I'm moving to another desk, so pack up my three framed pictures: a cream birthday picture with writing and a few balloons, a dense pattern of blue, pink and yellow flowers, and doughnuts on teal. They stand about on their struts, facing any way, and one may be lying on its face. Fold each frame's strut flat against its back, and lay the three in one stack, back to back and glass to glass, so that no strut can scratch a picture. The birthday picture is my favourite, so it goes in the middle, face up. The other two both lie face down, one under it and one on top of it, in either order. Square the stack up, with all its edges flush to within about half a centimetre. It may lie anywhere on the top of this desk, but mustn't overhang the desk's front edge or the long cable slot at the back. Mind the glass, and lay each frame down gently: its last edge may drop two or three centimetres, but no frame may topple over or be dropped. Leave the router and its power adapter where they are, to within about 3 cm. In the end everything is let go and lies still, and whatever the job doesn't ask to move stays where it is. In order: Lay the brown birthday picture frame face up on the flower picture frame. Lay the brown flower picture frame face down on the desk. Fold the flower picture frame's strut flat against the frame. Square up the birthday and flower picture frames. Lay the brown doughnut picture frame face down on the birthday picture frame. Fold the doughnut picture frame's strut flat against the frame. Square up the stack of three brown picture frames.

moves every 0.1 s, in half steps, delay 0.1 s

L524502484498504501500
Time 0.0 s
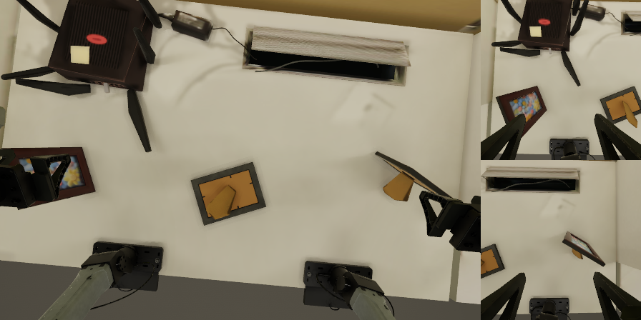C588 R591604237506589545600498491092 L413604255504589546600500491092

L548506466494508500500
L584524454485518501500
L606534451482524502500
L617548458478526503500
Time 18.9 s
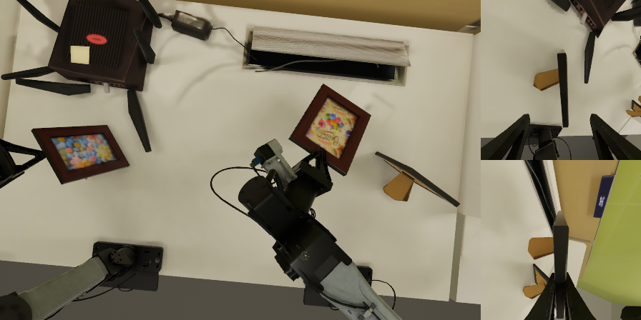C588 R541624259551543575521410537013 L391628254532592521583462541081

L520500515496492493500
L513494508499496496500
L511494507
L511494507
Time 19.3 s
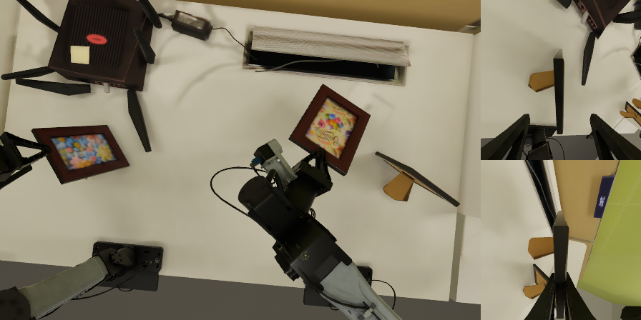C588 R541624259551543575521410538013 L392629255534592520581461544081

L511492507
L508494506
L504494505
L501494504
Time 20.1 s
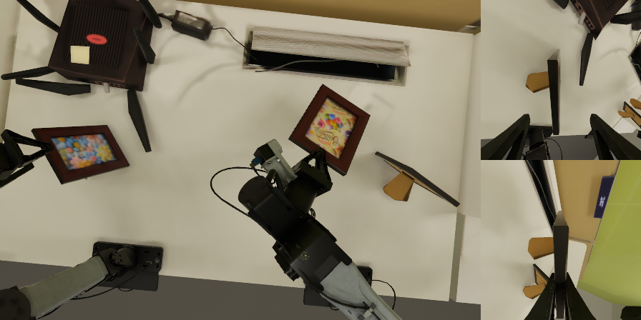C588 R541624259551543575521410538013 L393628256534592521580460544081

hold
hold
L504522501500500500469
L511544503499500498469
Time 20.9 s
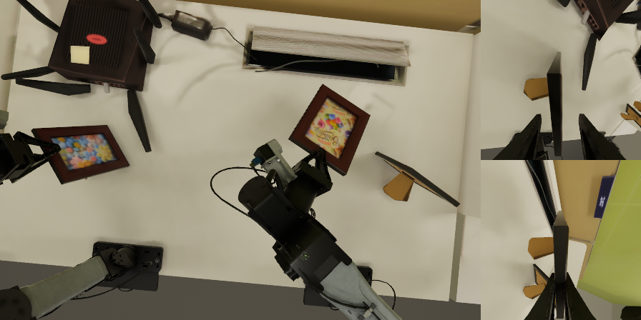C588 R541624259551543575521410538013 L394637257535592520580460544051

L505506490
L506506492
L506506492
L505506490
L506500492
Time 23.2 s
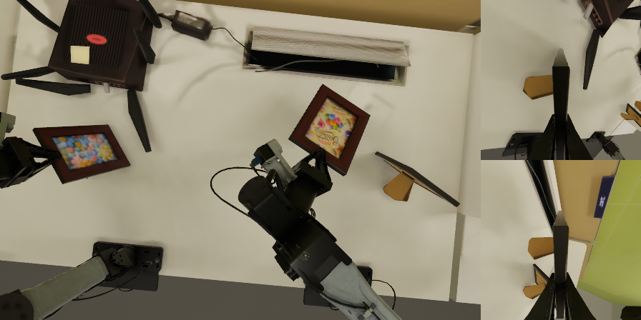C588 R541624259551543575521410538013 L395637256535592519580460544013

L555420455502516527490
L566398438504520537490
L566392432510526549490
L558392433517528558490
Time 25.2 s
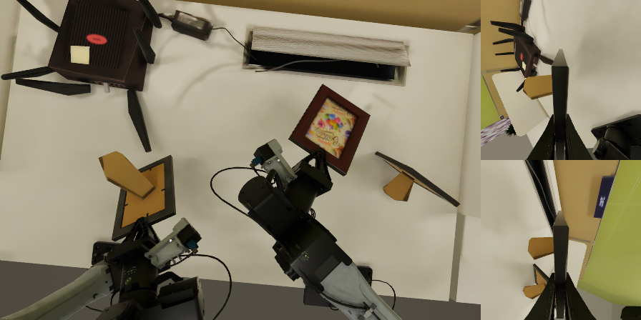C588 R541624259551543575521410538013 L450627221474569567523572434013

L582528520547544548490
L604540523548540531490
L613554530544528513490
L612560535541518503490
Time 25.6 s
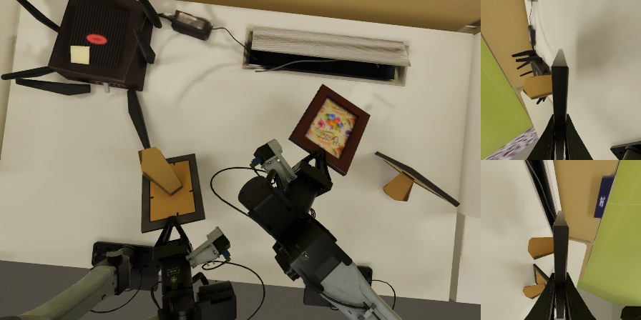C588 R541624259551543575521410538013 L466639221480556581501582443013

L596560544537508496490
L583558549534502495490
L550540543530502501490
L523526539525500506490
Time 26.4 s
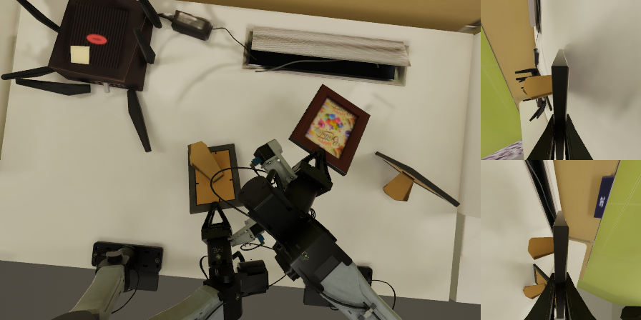C588 R541624259551543575521410538013 L483657227487546588507589455013

L493506517509498508490
L495504516509498508490
L495504516509498508490
L495504516508498506490
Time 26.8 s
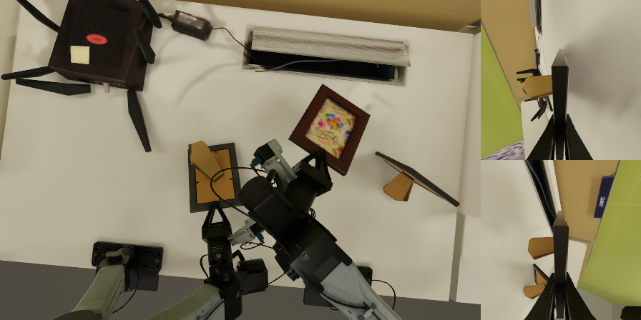C588 R541624259551543575521410538013 L483657227487545588507589456013

L494502513506498506490
L494500508506500506490
L497500505504500505490
L497498503
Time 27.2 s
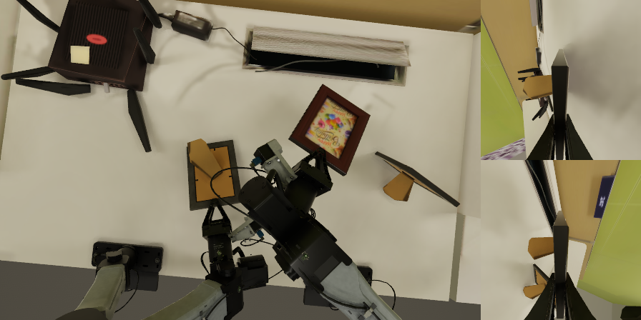C588 R541624259551543575521410538013 L482658228485543589506590458013

hold
hold
hold
hold
L502498499502500499540
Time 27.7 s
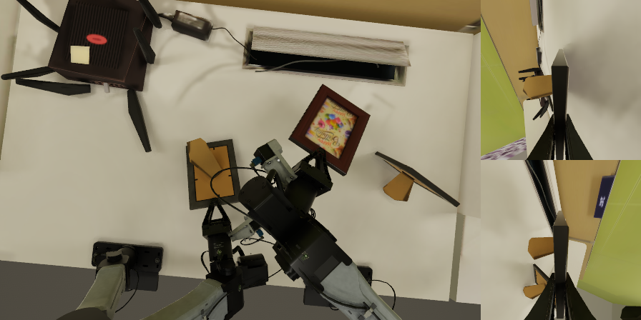C588 R541624259551543575521410538013 L482658229485542589505591458013

L502500499502500499540
L504504499500500500540
L507508496500500500529
L513516494499500498521
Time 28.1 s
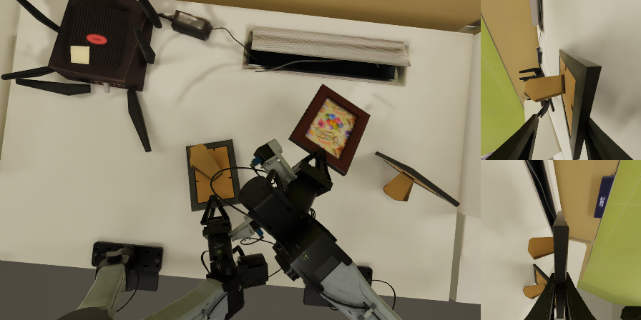C588 R541624259551543575521410538013 L482658229484542590504591458073

L518522492499500498507
L518526492
L520528491499500492500
L519522494500500487500
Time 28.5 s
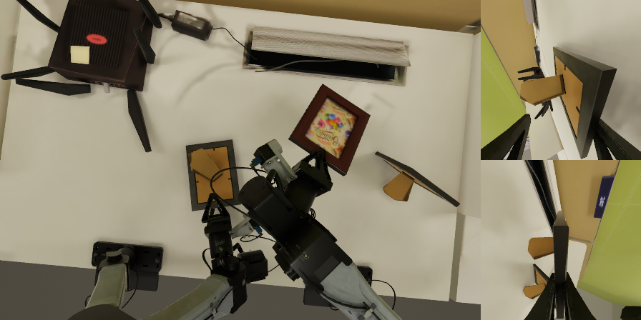C588 R541624259551543575521410538013 L482664229482541589501591458079

L517520494501500489500
L513514489492500490500
L510510486485502492500
L510510484470500491500
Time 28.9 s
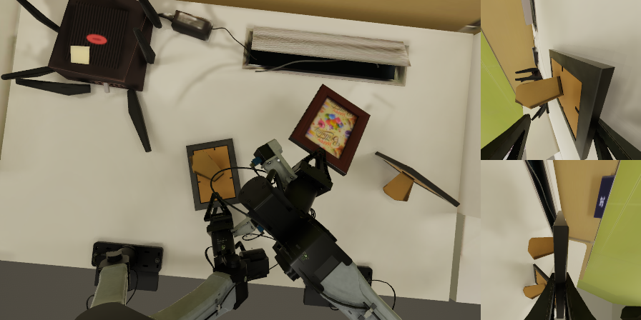C588 R541624259551543575521410538013 L483666229483542589504591458079

L507510483459502490500
L510504478453502486500
L510504474451502486500
L512506460457502491500
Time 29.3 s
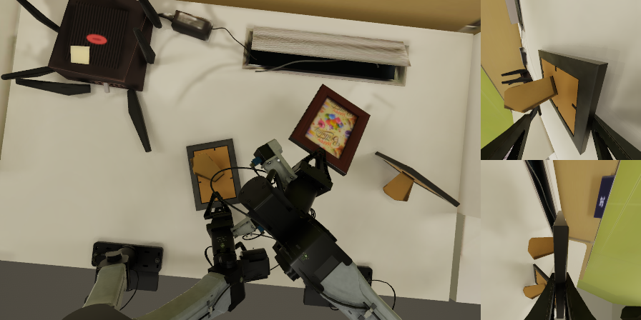C588 R541624259551543575521410538013 L483667227484557580506582443079

L515508451463502491500
L519500460474502490500
L524492471480500485500
L528488476486502483500
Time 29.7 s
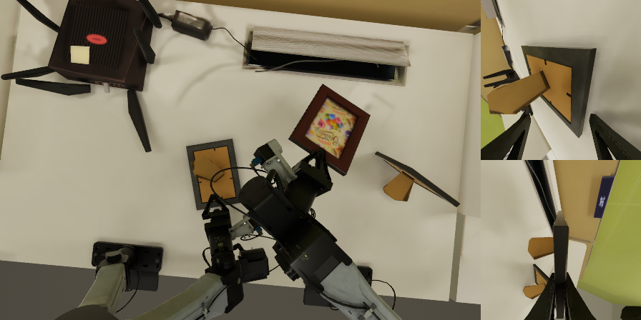C588 R541624259551543575521410538013 L482669224482565573505575434079

L529488478489502485500
L529488480489502485500
L529488480489502485500
L524488484491502486500
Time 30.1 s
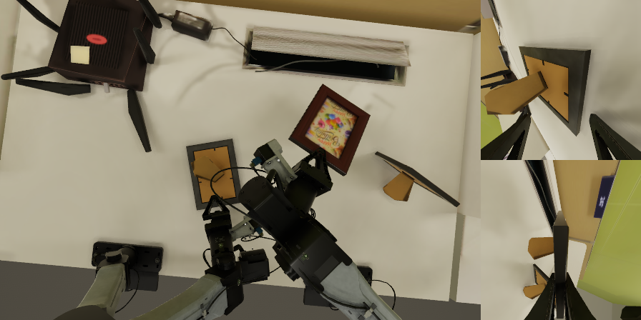C588 R541624259551543575521410538013 L484669222485569571508572431079

L516490491495502491500
L507496496
hold
hold
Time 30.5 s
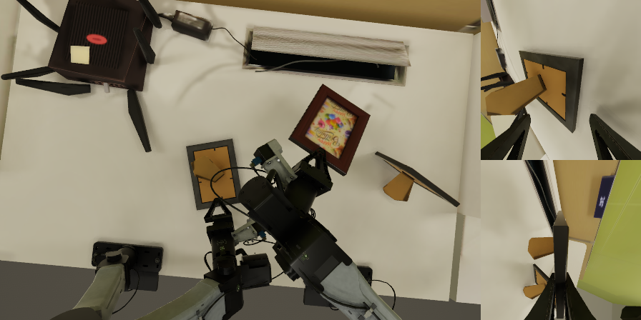C588 R541624259551543575521410538013 L485668221487571569509571430079

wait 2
L506480498499512496500
L510460492496524495500
L509442503497540490500
L498444513501550496500
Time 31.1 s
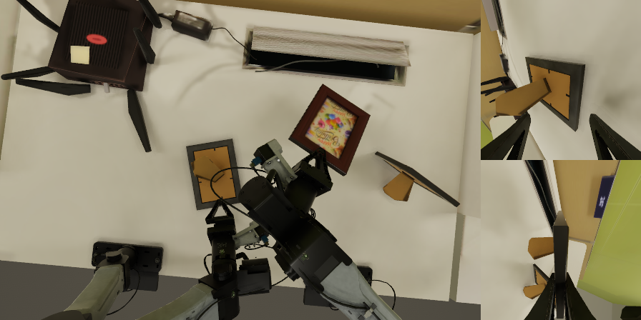C588 R541624259551543575521410538013 L489660221501572570511569429079

L471452547505558509500
L452458579509562520500
L446468604514568531500
L454480605518578536500
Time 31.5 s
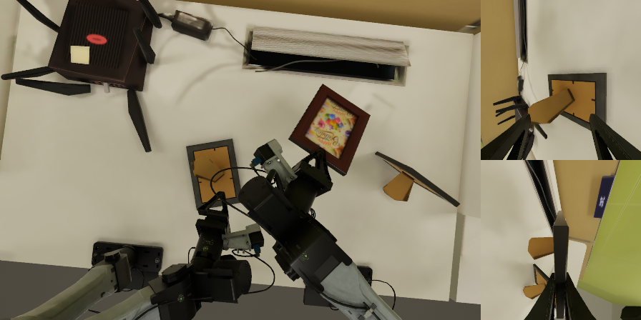C588 R541624259551543575521410538013 L486645236527564572499575433079

L468512595519574538500
L479536578518570536500
L479560553508554531500
L471572539500540527500
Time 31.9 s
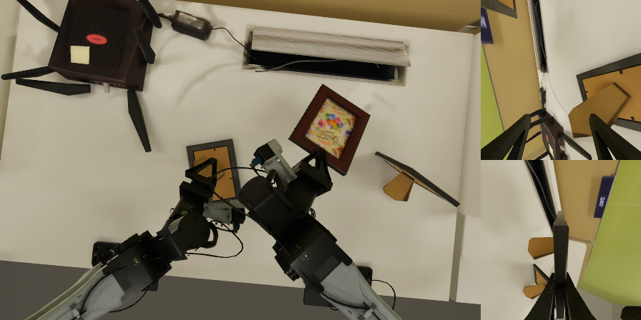C588 R541624259551543575521410538013 L482641252538558572479581446079

L469586527494528521500
L467592521492518515500
L469598514490514514500
L470602510489510512500
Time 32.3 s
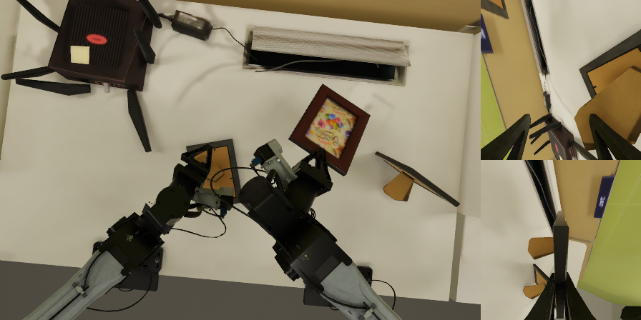C588 R541624259551543575521410538013 L478648258542557570471582450079

L472608505487508511500
L473610500487506511500
L477602493487506511500
L477590488486504509500
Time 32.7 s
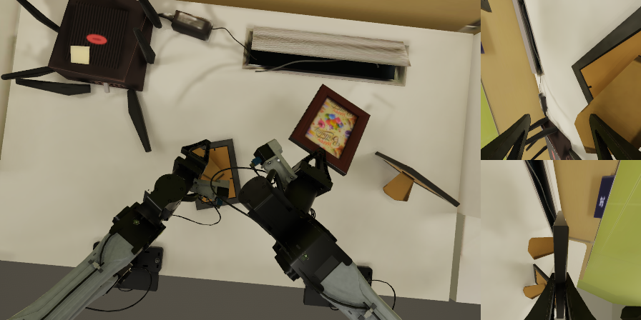C588 R541624259551543575521410538013 L476658261543558570469581451079

L480570485488504508500
L480556485487502506500
L483548487487502506500
L481546487487500506500
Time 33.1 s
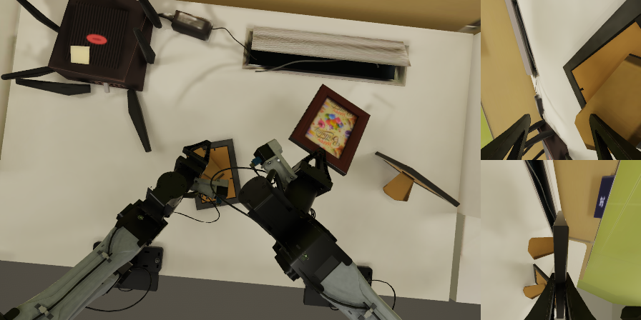C588 R541624259551543575521410538013 L476661261543559569468581451079

L481546487489500506500
L481546487489500506500
L486538488491500505500
L491522492495500504500
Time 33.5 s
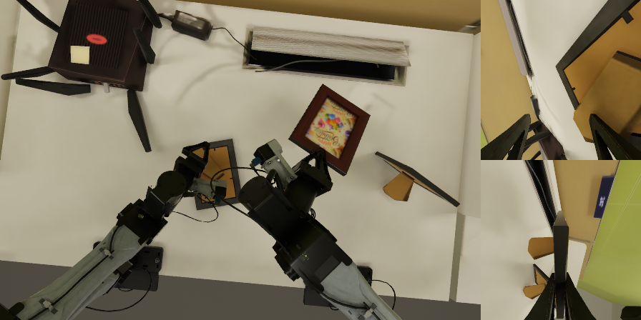C588 R541624259551543575521410538013 L474665260542562566467578447079

L497508497
L497508497
L497508497
L497508497
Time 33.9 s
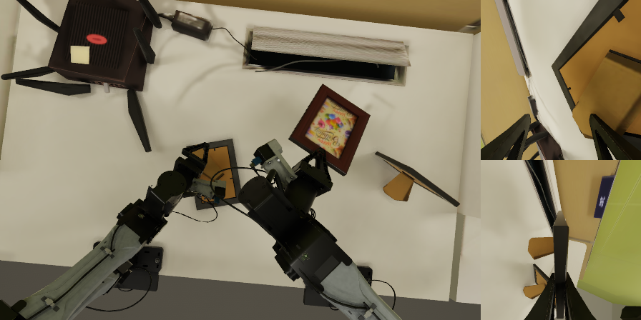C588 R541624259551543575521410538013 L474665260542562566467578447079

L497508499
L497508497
L497508499
L497508499
L497506499
L497506497
L497482497
L497456497
L489436504494494496500
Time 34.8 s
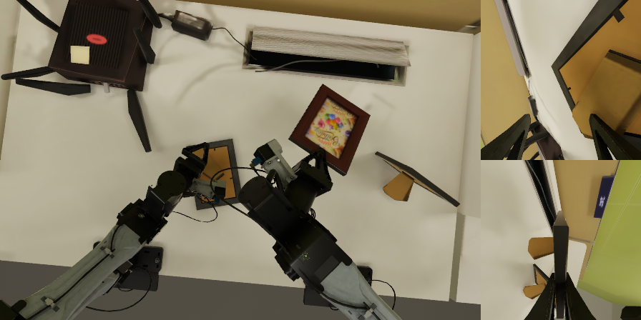C588 R541624259551543575521410538013 L473666259540565564465576445079

L485418513498486486500
L465392528493466471500
L451366537488450458500
L447346543491436448500
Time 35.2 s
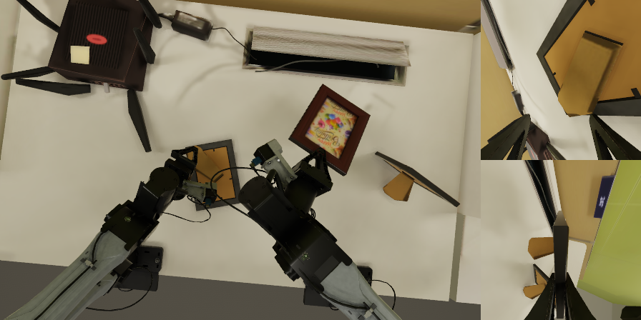C588 R541624259551543575521410538013 L462663256530576558473565429079

L449344538491430446500
L447352530489428447500
L444352529491424446500
L442352527493422447500
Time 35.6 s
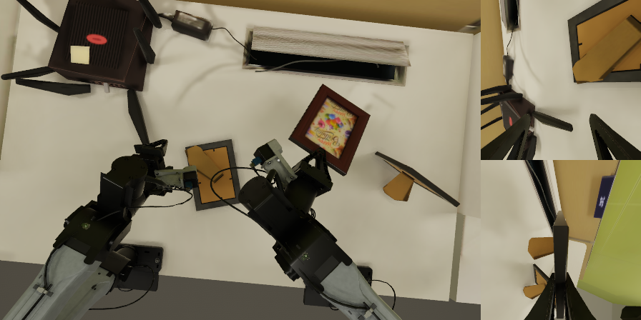C588 R541624259551543575521410538013 L450649258521581555512554417079

L440352524495422451500
L435352521497422453500
L432354518498422454500
L430360510498420454500
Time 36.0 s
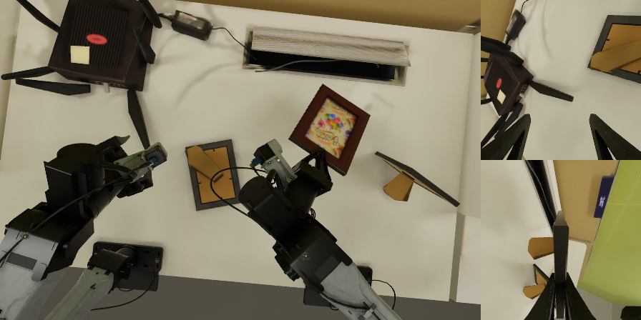C588 R541624259551543575521410538013 L437634259511585551554538425079

L430368504498422454500
L430376498498422456500
L432378493499422458500
L439384493502424461500
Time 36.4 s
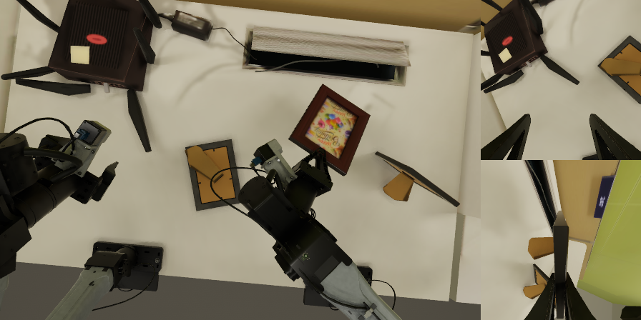C588 R541624259551543575521410538013 L421618256505590543589516457079

L441390494505426463500
L455408498507440470500
L467422502509452476500
L486442502512470486500
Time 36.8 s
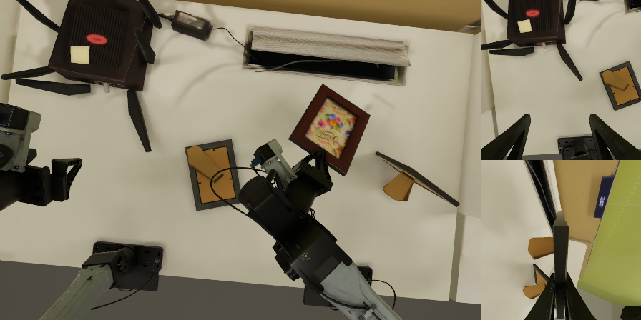C588 R541624259551543575521410538013 L413610255504592540599503484079

L497452503514482491500
L503458501515492495500
L503458501515494499500
L501458502515496499500
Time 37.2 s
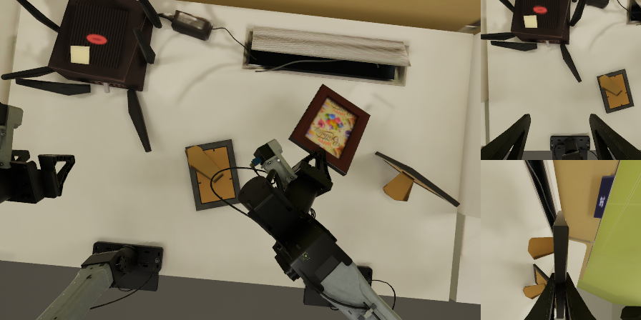C588 R541624259551543575521410538013 L413609255505592540599499490079

L500458500515496501500
L502466499513498500500
L501478496509498501500
L503482495507500502500
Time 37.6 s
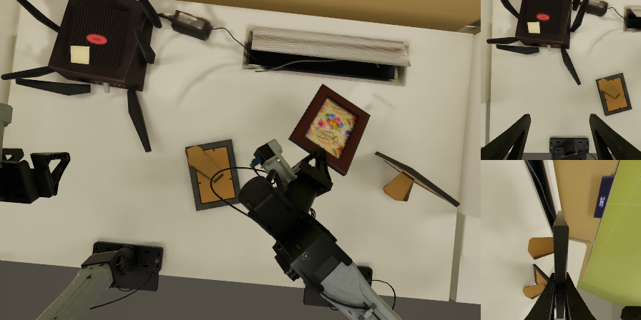C588 R541624259551543575521410538013 L413606256505590544600499492079

L501488496
L501492497
hold
hold
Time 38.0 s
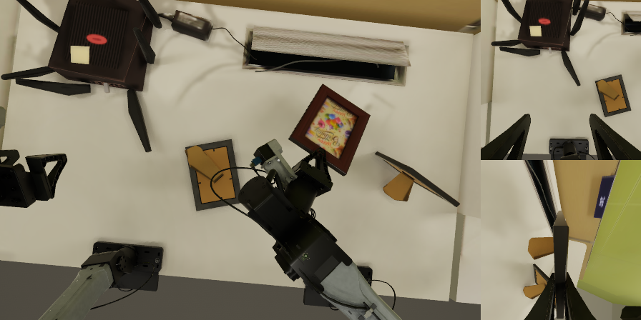C588 R541624259551543575521410538013 L413604255504589546600500492079

hold
R470500493503490501490
R442500483504480501490
R398506472503462501490
R379516466499452496490
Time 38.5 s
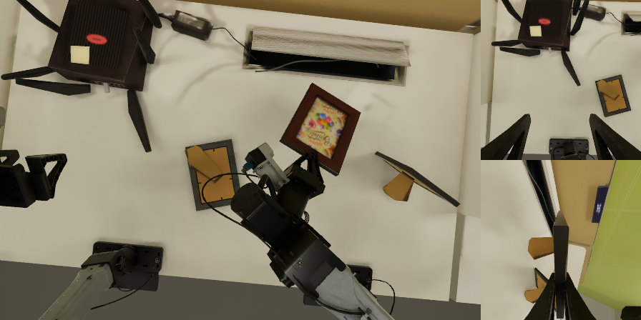C588 R531622257541541581521409536013 L413604255504589546600500492079

R371526458492444490490
R369536454488438483490
R369534446490436482490
R369532440491434480490
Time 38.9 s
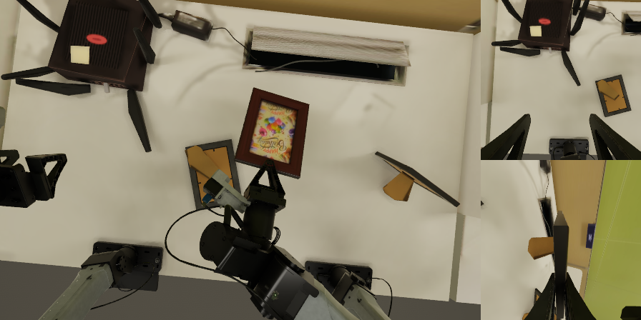C588 R508621251514539591511408538013 L413604255504589546600500492079

R376546442490436482490
R382560448491440484490
R419580463488456483490
R448598477487470481490
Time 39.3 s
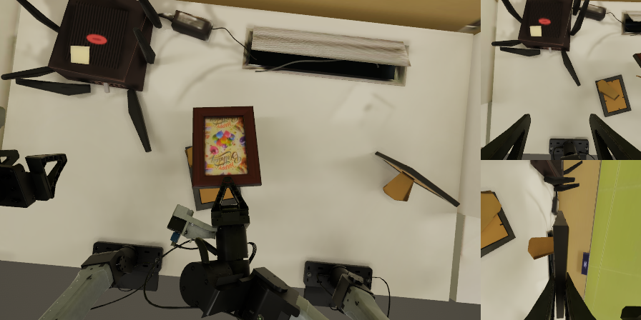C588 R488623242486538592500408538013 L413604255504589546600500492079

R474608483489482480490
R484606482491488484490
R484600457491490486490
R481594437492492488490
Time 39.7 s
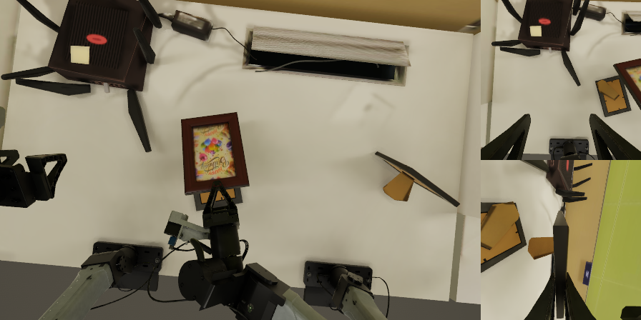C588 R485633238483540590493408540013 L413604255504589546600500492079

R485590435493496492490
R495584451494500496490
R508580472496504495490
R512576486496504495490
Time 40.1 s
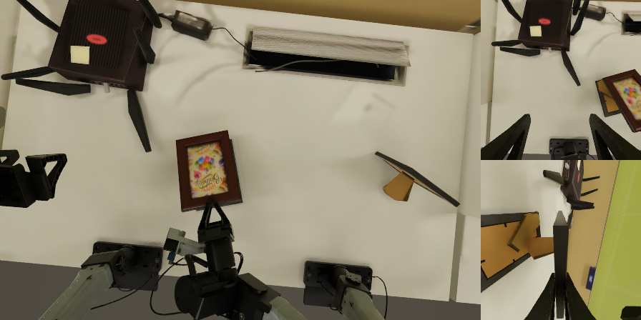C588 R482639231481540589493408540013 L413604255504589546600500492079

R511580490495502491490
R512586492492500490490
R512584492491498486490
R512582492489496485490
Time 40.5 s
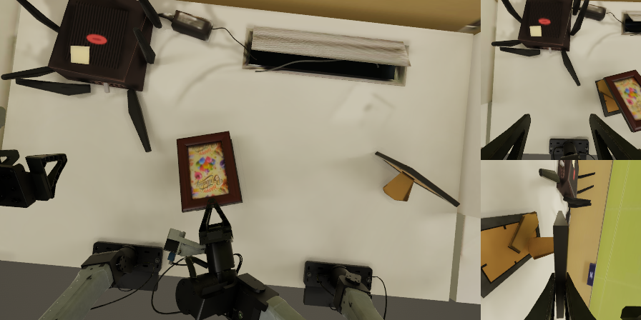C588 R482639231482536591497407537013 L413604255504589546600500492079

R512582492486496483490
R510580492486496483490
R510580492486494483490
R510580491486494483490
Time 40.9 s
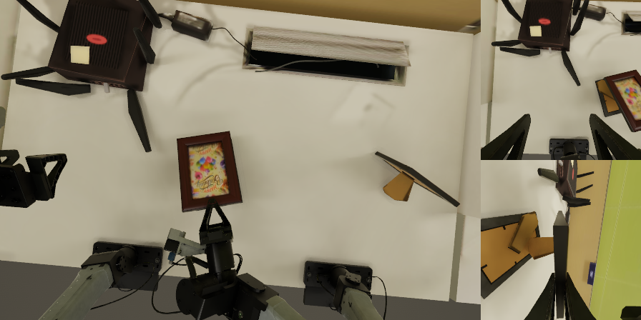C588 R482640230482536592498407536013 L413604255504589546600500492079

R510578491486494483490
R510574492486494483490
R511572494486494482490
R510572497486492482490
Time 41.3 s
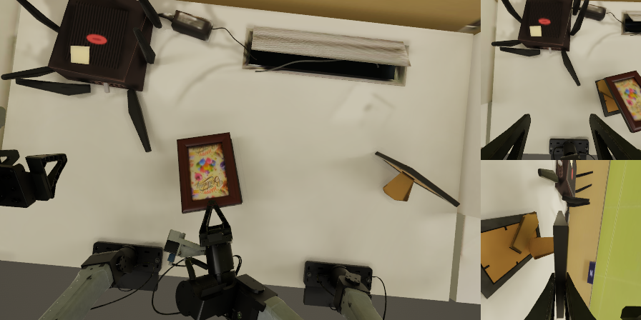C588 R482640229482535592499406535013 L413604255504589546600500492079

R510572497486492483490
R510572497486492482490
R510572497486492482490
R510570497486492482490
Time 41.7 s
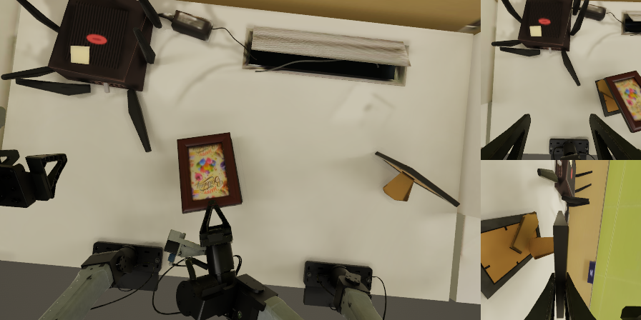C588 R482640229483534592499406535013 L413604255504589546600500492079

R510570497485492480490
R510570497485492480490
R510570497484492482490
R508570498484492482490
R508570498486492482490
R508570498486492482490
R500500500500500500490
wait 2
R500504500
R497516497
R494528494497498497490
R490532489496498493490
R488532483493496492490
R488532483491496492490
